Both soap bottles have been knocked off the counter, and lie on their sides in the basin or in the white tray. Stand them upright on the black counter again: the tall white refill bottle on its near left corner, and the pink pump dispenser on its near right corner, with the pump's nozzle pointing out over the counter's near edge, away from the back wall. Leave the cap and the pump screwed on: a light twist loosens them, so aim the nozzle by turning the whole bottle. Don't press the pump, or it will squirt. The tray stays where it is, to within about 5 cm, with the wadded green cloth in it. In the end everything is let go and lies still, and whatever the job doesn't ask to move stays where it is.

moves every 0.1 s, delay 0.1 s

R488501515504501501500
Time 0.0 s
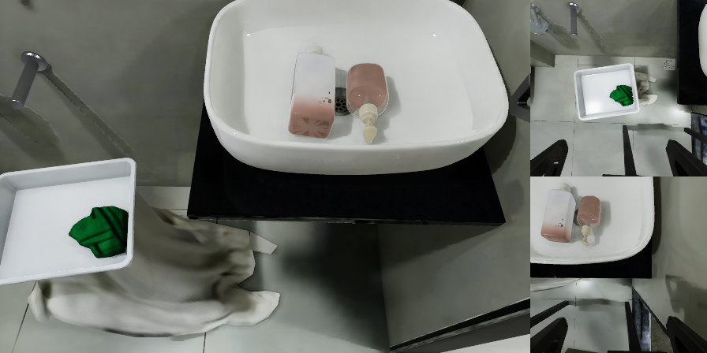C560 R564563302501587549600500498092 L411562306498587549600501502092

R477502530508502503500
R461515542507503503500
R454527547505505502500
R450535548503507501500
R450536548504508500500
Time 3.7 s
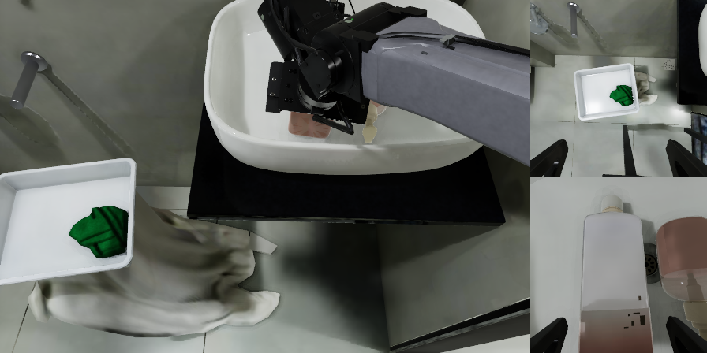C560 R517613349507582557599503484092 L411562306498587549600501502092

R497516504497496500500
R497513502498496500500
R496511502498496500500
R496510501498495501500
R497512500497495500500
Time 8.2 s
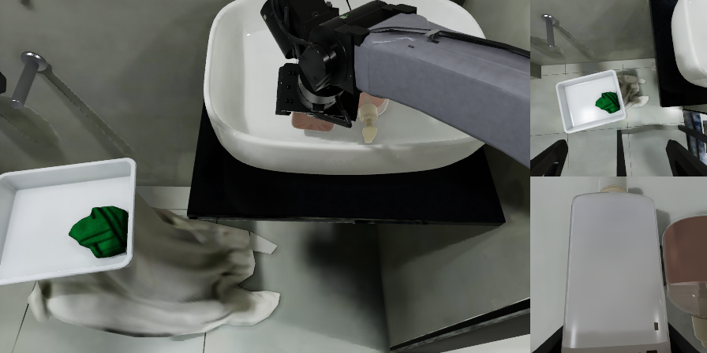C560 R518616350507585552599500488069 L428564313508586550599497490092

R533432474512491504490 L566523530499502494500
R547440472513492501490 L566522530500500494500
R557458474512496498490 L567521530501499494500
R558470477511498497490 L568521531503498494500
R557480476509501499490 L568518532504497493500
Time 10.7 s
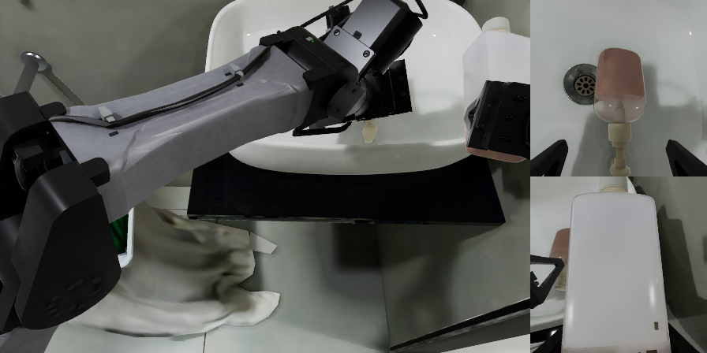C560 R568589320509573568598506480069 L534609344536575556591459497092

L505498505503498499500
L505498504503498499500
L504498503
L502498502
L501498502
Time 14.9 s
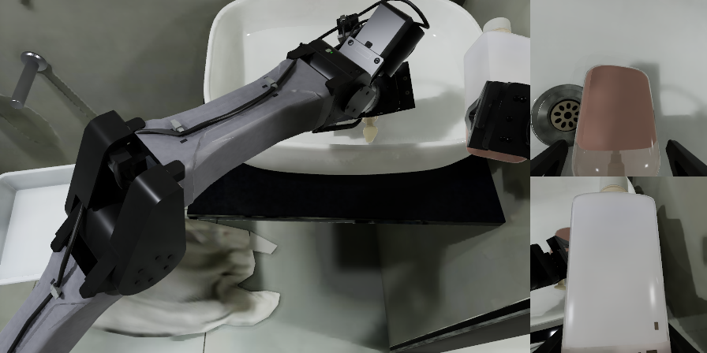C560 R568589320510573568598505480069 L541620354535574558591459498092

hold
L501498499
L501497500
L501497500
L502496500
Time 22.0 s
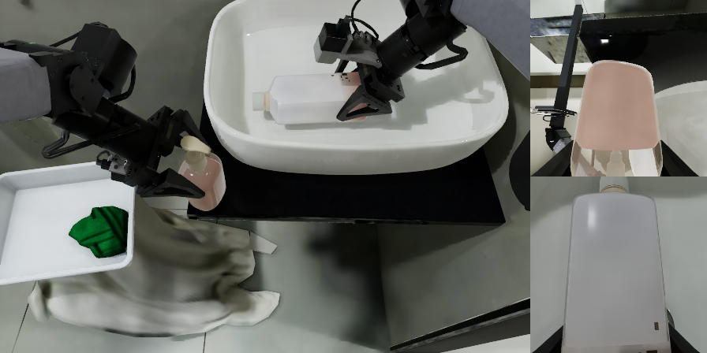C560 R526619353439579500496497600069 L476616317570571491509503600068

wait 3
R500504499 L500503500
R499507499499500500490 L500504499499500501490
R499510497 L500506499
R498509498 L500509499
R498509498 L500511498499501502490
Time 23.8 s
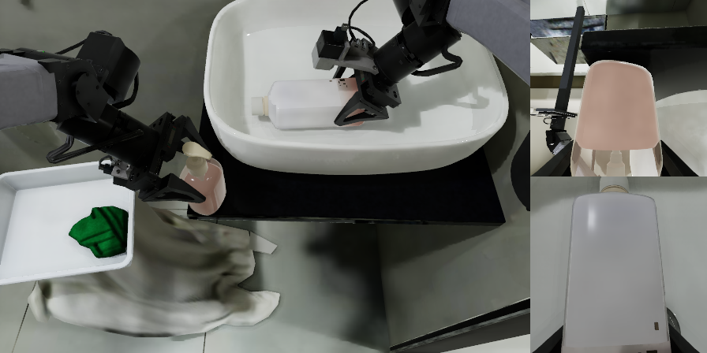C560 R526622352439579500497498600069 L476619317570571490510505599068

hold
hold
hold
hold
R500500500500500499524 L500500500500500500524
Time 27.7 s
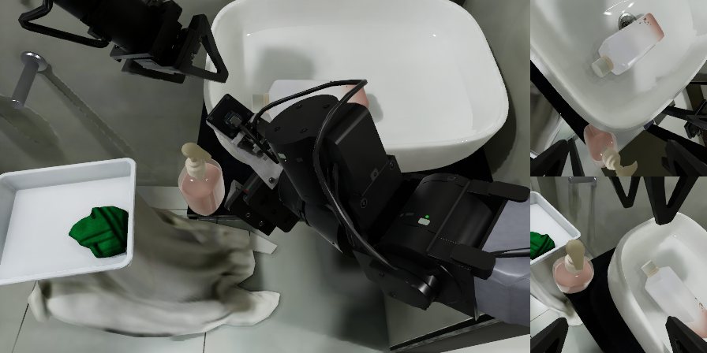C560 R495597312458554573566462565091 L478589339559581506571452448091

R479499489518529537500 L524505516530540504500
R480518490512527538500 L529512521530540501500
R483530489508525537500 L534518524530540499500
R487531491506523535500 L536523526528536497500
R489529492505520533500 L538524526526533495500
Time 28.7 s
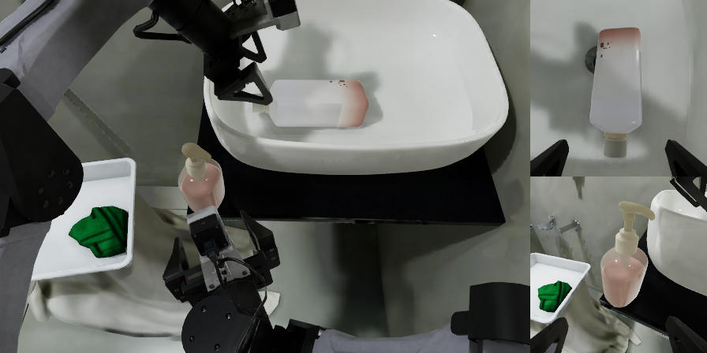C560 R478621300466526590593495536091 L498605352563578501511493401091

R503498517503508506500 L508506499
R505502513503507504500 L506504501
R506504510502507502500 L505503501
R506505510502507502500 L505501501
R506505510502507501500 L505502501
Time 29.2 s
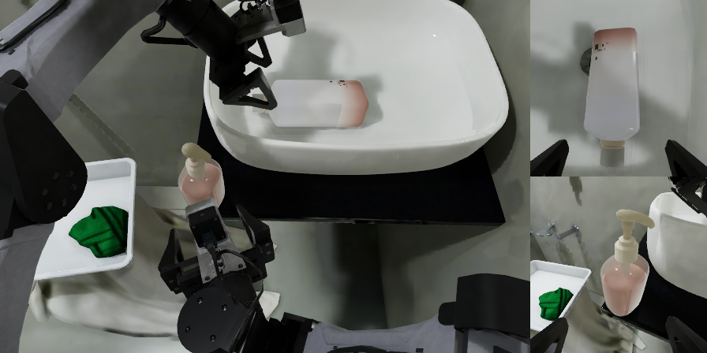C560 R477619302467524591594498535091 L499606351563578500509493401091

R506505509502506501500 L504502501
R504501506502504501500 L503502500
R502498503 L502502500
R500497501 L501502500
L501502499
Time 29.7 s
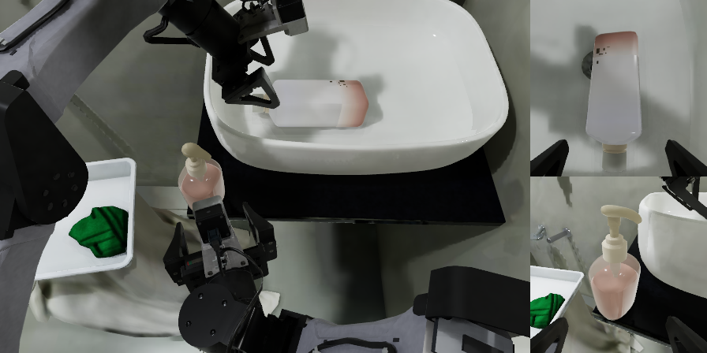C560 R479620304472521594596499529091 L501606352564577501509494401091

L500502500
L500502500
L500502500
hold
hold
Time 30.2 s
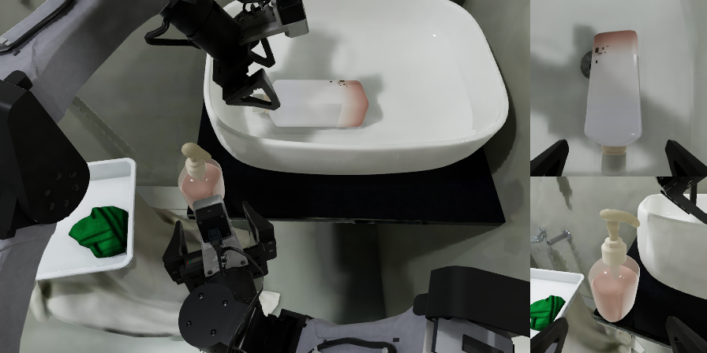C560 R479620304472521594596500529091 L501607352564577500509494401091

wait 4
R495498508502498502500 L508506504502500498500
R491494517504498505500 L517513509504500496500
R489499524505497504500 L522522508502501496500
R488502524505495503500 L522527506500500497500
R489502515504495501500 L516523505
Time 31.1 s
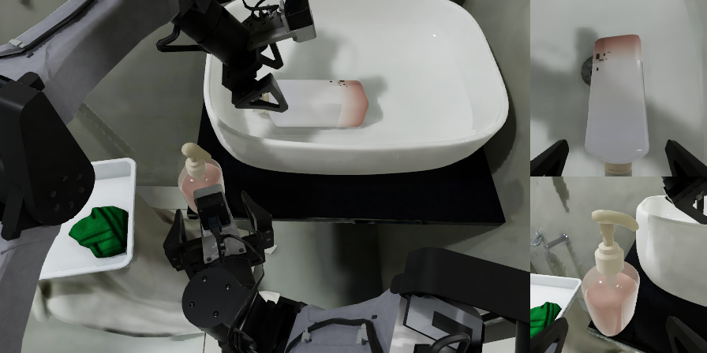C560 R478622311472518594596500528091 L506612353566575501506495400091

R489503511502495500500 L512517504
R488500510502495500500 L509513502499499499500
R489501511501495500500 L508513501
R493501508501496500500 L506512500
R493501506501497500500 L505511499498499500500
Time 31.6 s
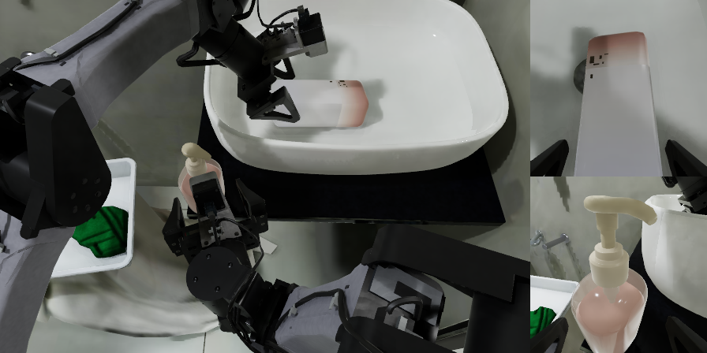C560 R476624316471517594595498530091 L509617353566575500506495400091

R492499505501497501500 L503510499
R491498507501497502500 L503511498497498501500
R493498507501497501500 L502512498497498501500
R494498507 L502510498
R493498507501498501500 L501508499
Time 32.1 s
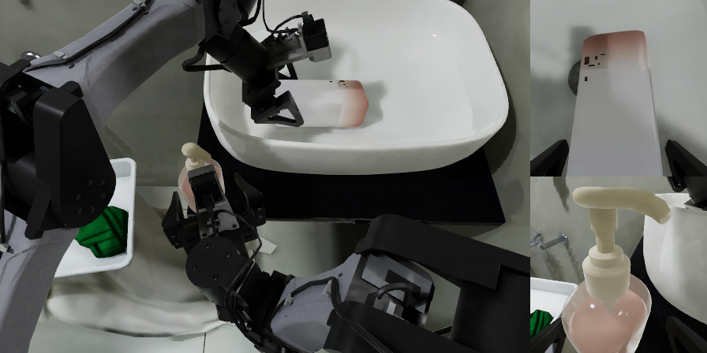C560 R475625319471517594595498530091 L511618352566575499506493400091

R493498505 L500506500
R494499502 L500504501
R496500500 L500504501
R497500499 L500504501
R497500499 L500504501
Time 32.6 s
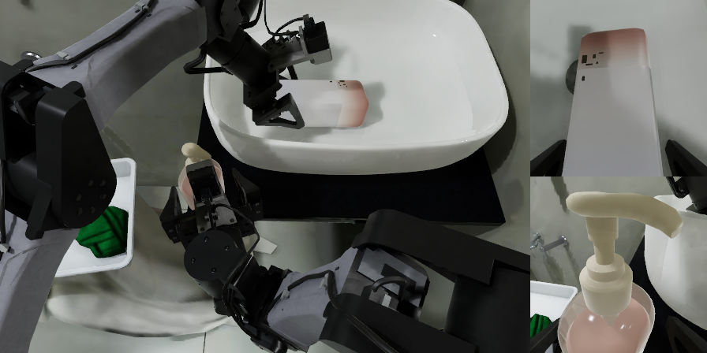C560 R474624321471516594595499530091 L511619352566575499507492401091

R497500499 L500503500
R497500500
hold
hold
R499498500
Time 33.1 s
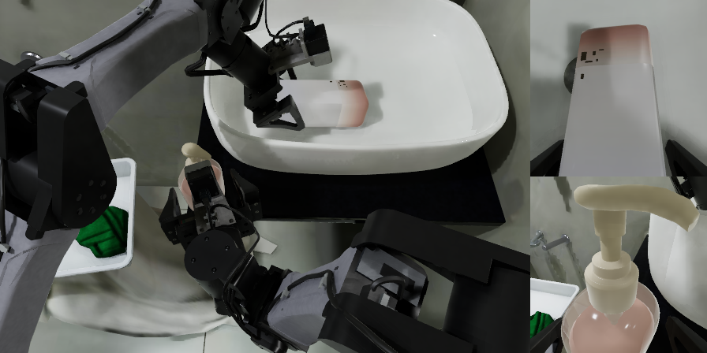C560 R473625320469517594595498532091 L511620352566575499507492401091

R499498500
hold
hold
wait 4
R500500500500500500493 L499499501500500501493
R500500500500500500493 L499499501500500501493
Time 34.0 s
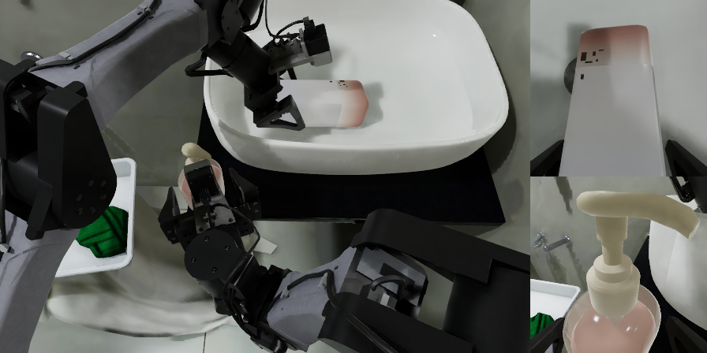C560 R473624320469516594595499532090 L511620352566575499507492401090

R500500500500500500486 L499499501500500501486
R500500500500500500486 L499499501500500501486
R500500500500500500486 L499500500500500501486
R500500500500500500486 L499501499500500501486
R500500500500500500486 L499501499499501500486
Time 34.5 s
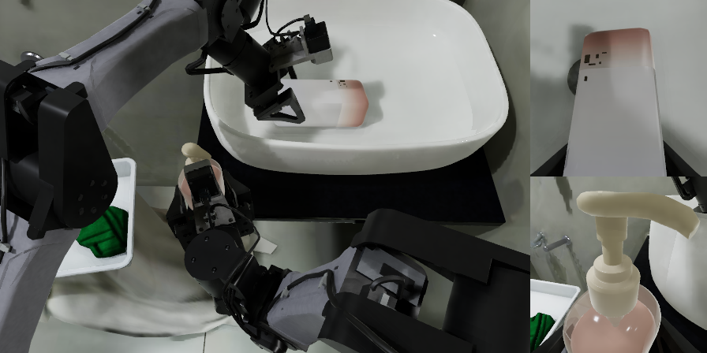C560 R473624320468516593595499532067 L511620353566575500508493401070

R500500500500500500486 L499501499499500500486
R501500500500500500486 L499501499500500500493
R501500500500500500493 L499501498500500500493
R501500500500500500493 L499501498499500500493
R501493498500500500493 L497494497
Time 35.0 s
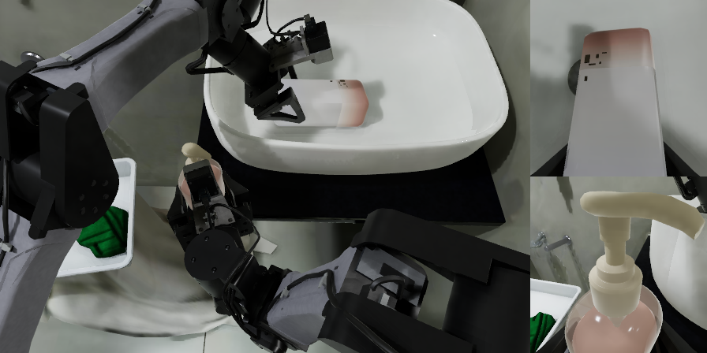C560 R473624320468516593595499532066 L511620353566575500508493401069

R502485496 L496487497
R513478486499501500490 L493472495494497498490
R524472475499502500490 L490459492490494496490
R548471468498508500490 L492450484479488492490
R562470465499514501490 L493445476469483488490
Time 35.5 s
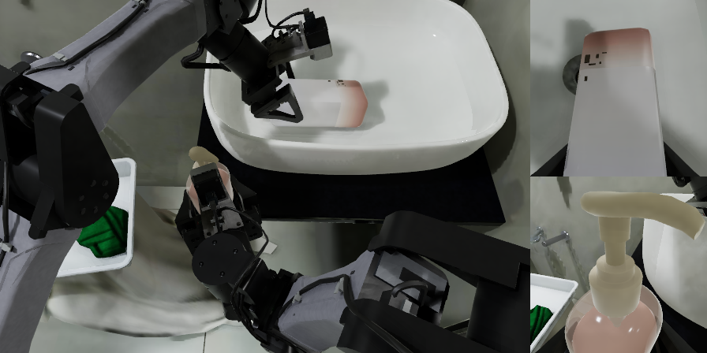C560 R479624315470520593594494532066 L510615350565576495511484402069

R577471473501522502490 L492437469460478484490
R587473482503528502490 L492426466456476482490
R594477490505533501490 L492416462453476482490
R599481494506536500490 L494411461453477482490
R599482496506537499490 L492417460452480484490
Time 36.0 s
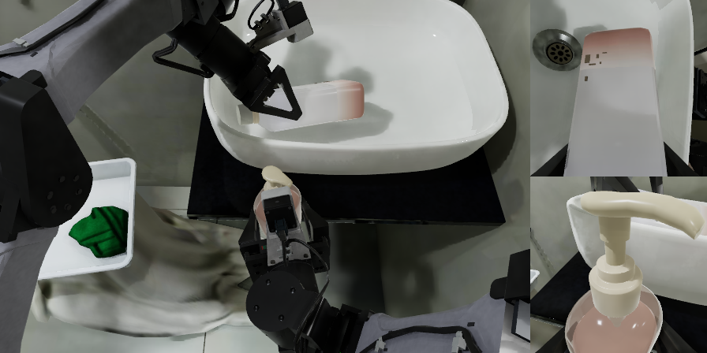C560 R505620308491522597599488511066 L506606339573565480532441426069

R601483498507537499490 L489425459451482486490
R599483496507537499490 L488432461451483488490
R598485494508536498490 L485436461451484490490
R596487494508537499490 L484437462452484492490
R595489494508537500490 L484437464452485493490
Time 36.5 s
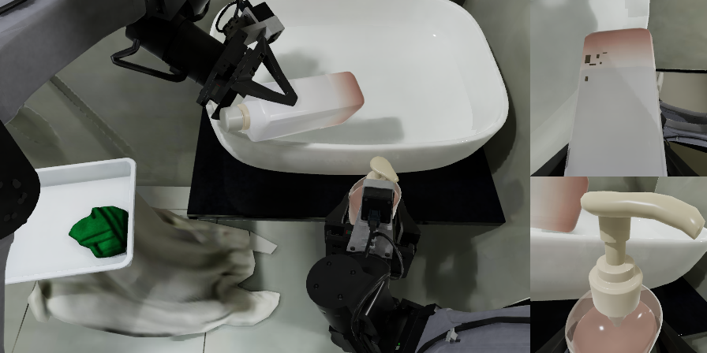C560 R540618309532517593594483471066 L502592325583545466541411481069

R587489496508535504490 L484441466452485495490
R580490497508532505490 L483445468452485497490
R567492500509528508490 L482453470452484501490
R557493503510524509490 L481457473452485504490
R544496504509519508490 L481466477454485508490
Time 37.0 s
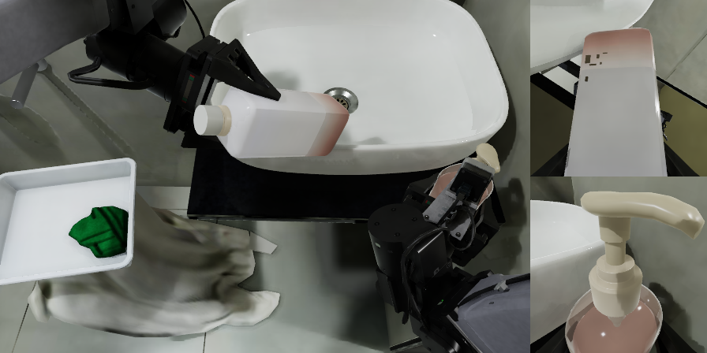C560 R573618313567515573574492433066 L496581311588528462544422544069

R533499508508514508490 L481475481456486511490
R520504507505509505490 L480484485459485514490
R513507504502506503490 L480488490463484517490
R507503500503504502490 L478498496468483522490
R504497499504504502490 L477508503474482525490
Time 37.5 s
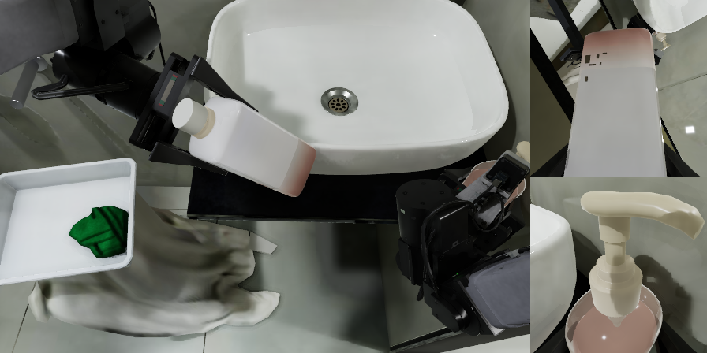C560 R582621315574518565566495425066 L490582306588529462547460579069

R503494499505504501490 L475519514481479528490
R503493499505504501490 L474527522486476530490
R503494498504504501490 L474527528493475528490
R504493497504504501490 L475526533499474526490
R504493497504503500490 L478520533504476521490
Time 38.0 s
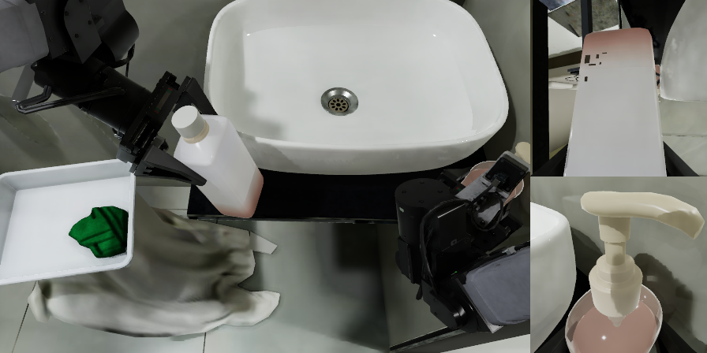C560 R582622316574518565566497425066 L482595311580553472534498594069

R504494496502503499490 L481516533507477517490
R504494496502503499490 L484510526507481512490
R503495497 L486506521507484509490
R502496498 L489502512504488506490
R501497499 L491499506503491503490
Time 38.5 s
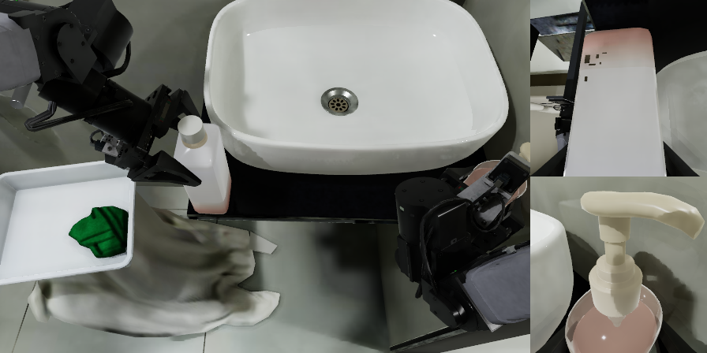C560 R583621316576516563564499423066 L476607317569571488513504599069

R500498499 L494492505503494501490
L496487505504495499490
L497484507506496498490
L497484507506497498490
L497484506506497498490
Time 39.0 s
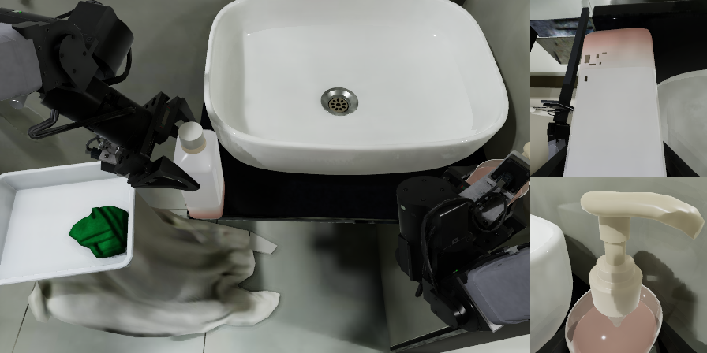C560 R583620315576516563564500423066 L475609317567573488510507599069

L497484506505497498490
L498485505505498498490
L499491504503499498490
L500496502
hold
